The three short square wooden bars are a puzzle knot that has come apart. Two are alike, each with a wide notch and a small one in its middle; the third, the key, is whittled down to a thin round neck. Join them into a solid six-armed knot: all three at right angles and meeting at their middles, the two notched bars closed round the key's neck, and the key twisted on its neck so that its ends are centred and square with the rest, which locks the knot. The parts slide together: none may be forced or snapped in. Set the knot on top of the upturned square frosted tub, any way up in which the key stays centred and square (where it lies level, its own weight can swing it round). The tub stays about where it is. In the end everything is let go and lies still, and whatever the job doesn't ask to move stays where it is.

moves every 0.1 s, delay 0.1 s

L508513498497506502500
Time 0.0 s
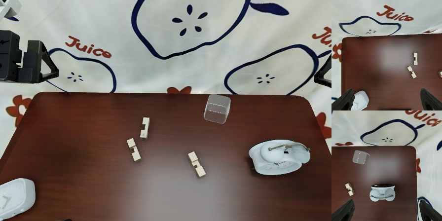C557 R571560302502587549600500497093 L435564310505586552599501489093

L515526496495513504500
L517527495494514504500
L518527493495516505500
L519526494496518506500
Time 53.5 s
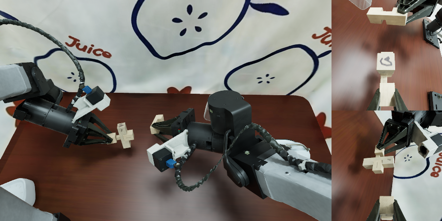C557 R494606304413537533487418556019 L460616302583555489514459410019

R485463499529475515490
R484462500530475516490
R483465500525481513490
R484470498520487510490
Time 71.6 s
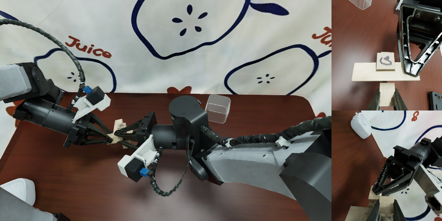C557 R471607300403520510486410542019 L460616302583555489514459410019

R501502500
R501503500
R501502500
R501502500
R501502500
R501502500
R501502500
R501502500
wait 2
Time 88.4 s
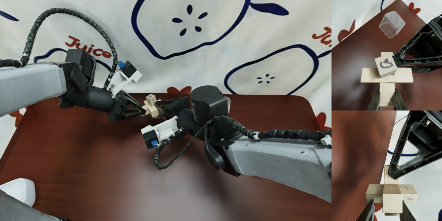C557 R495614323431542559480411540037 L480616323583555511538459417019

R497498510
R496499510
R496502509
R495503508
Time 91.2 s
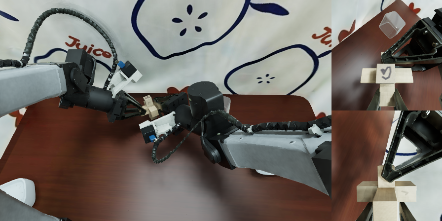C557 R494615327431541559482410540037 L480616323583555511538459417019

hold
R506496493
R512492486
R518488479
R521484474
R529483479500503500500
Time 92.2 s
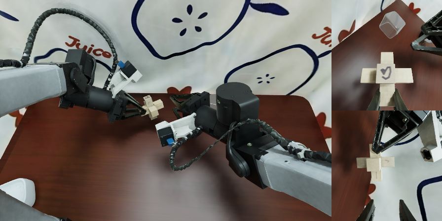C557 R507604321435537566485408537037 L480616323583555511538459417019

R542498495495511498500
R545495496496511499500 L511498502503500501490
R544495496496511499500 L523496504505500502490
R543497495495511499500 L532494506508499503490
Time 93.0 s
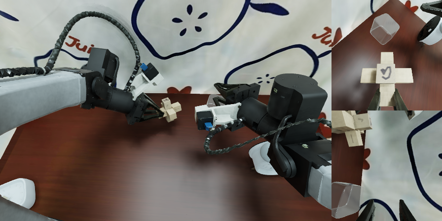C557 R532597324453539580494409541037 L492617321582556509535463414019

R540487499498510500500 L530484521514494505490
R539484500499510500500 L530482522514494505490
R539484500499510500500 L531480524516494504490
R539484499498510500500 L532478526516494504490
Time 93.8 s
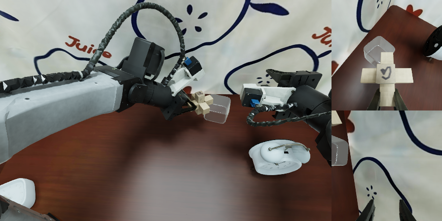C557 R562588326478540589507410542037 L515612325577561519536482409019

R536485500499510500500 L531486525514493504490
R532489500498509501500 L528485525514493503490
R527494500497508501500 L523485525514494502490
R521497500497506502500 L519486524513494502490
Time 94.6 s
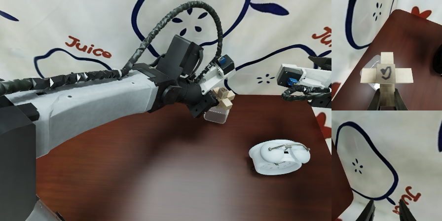C557 R580581328494539592513409540037 L529611328572564527538496407019

R498502497 L504496518507495499490
R498501497 L504498516506496499490
R499501497 L504498515506496498490
R499501498 L504498514506496498490
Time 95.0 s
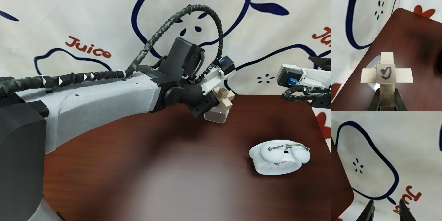C557 R580582328494540591514410540037 L530613330571564528539497408019

R499499499 L504498513506496498490
R499498499 L503498512506496499490
R500497499 L502496511506496499490
R500497500 L502495511505496499490
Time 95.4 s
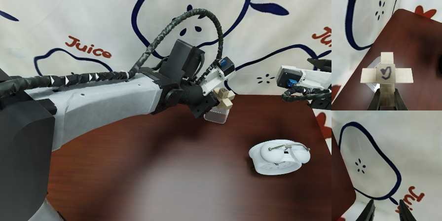C557 R580582327493541591514410542037 L530614330572564529539498408019

R500497500 L501495511505496499490
R500497500 L501494511505496499490
R500497500 L501495510505497499490
R500498500 L501497507503498500490
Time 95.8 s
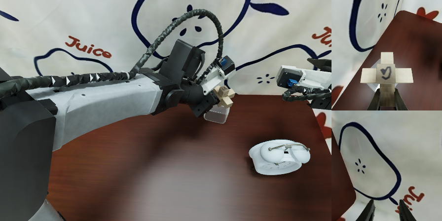C557 R580582327493541591514410542037 L530614332571562532540500409019

R500498500 L500498504
L500500501
hold
hold
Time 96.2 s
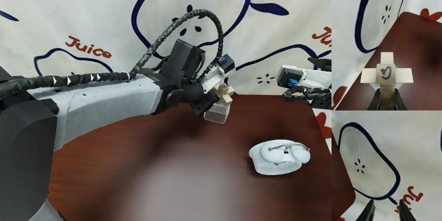C557 R580582327493541591514410541037 L530613333571562534542502409019

hold
hold
hold
hold
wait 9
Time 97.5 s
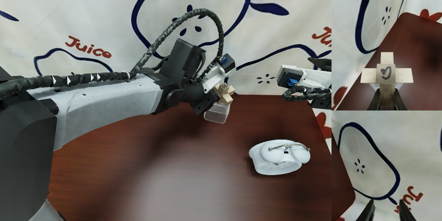C557 R580582327493541591514410541037 L531613333571562534542502409019

hold
L501503500
L501506500
L501506500
L501506501
L501505501
L501505501
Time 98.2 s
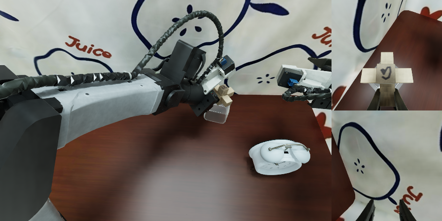C557 R580582327493541591514410541037 L530614333570563534542502409019

L501506501
L501506500
L500507499
L500508499
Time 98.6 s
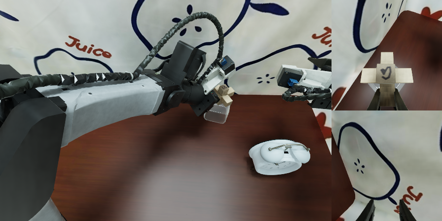C557 R580582327493541591514410541037 L531615334571562534542502409019

L499509498
L499511498
L498512497
L498513497
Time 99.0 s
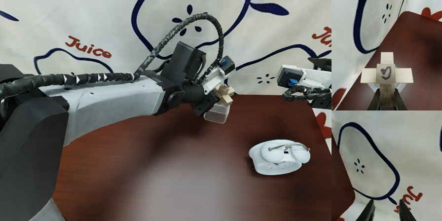C557 R580582327493541591514410541037 L531615334571561534542502409019

L498512497
L498512497
L498512497
L498512497
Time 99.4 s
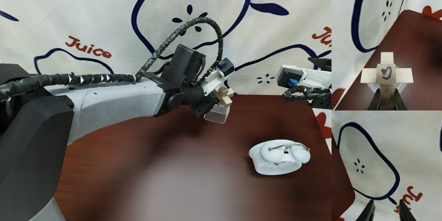C557 R580582327493541591514410541037 L531617334571561534542502409019

L498513497
L498514497
L497515496
L497516495
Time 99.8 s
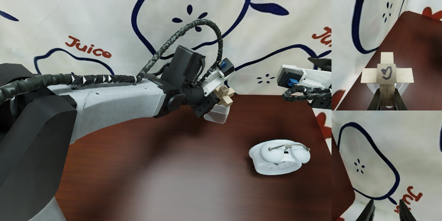C557 R580582327493541591514410541037 L532617335572560535542503409019

L496517495
L496517495
L495517494497500502490
L495517494497500502490
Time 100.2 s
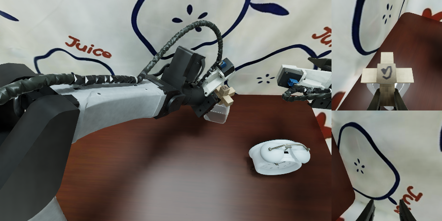C557 R580582327493541591514410541037 L532617335572559536542504409019

L494517494497500502490
L494517494497500502490
L494517494496499503490
L500500500500500500490
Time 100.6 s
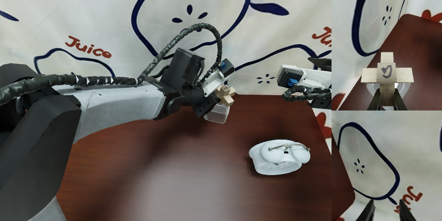C557 R580582327493541591514410541037 L533617335573557536541504409019

hold
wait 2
L500500500500500500522
L500500500500500500522
L500500500500500500519
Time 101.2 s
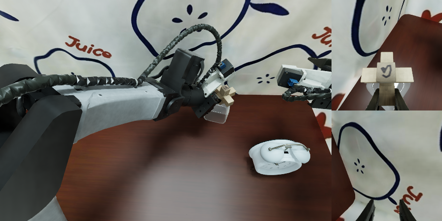C557 R580582327493541591514410541037 L532618335573558536541504409030

L501495502
L502491503503500498500
L503490503503500498500
L497486501503500498500
L492482498503500498500
L487474496503500498500
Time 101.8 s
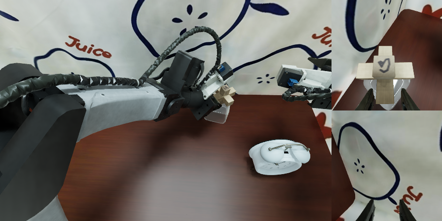C557 R580582327493541591514410541037 L532620334572560534541503409040

L485464494503500497500
L485450495503501497500
L484443495503501498500
L488457496
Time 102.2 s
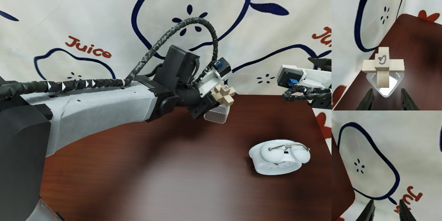C557 R580582327493541591514410541037 L528612332573559535542503409040

L493469499
L496484500
L496490501
L497488503
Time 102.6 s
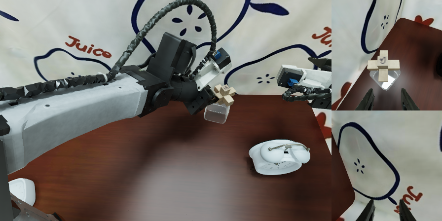C557 R580582327493541591514410541037 L527606330573559535541503409040

L498486504503500499500
L499486504503500498500
L501486503503500498500
L500490501
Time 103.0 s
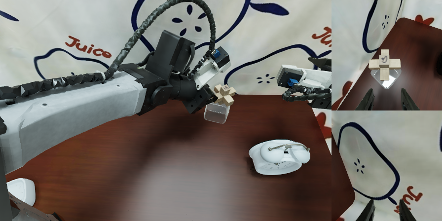C557 R580582327493541591514410541037 L526605331573559535541503409040

L501494501
hold
hold
hold
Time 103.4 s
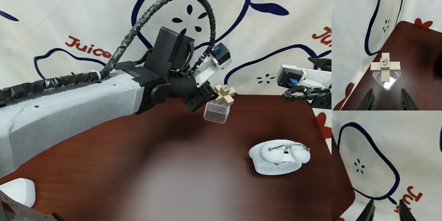C557 R580582327493541591514410541037 L526603331574557536541504409040

hold
hold
hold
hold
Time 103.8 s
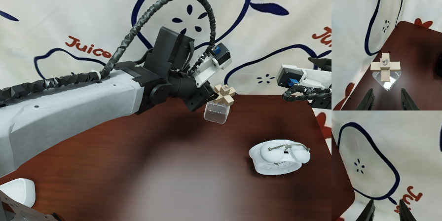C557 R580582327493541591514410541037 L526603331574557536541504409040

hold
hold
hold
hold
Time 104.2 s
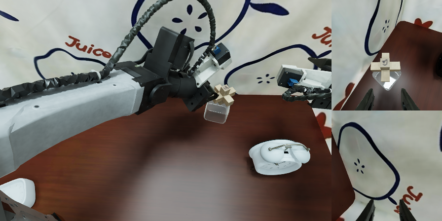C557 R580582327493541591514410541037 L526603331574557536541504409040

hold
hold
hold
hold
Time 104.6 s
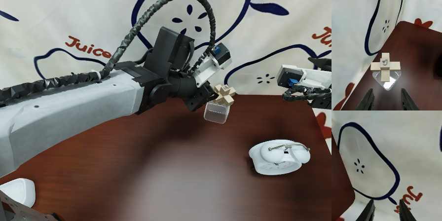C557 R580582327493541591514410541037 L526603331574557536541504409040

done
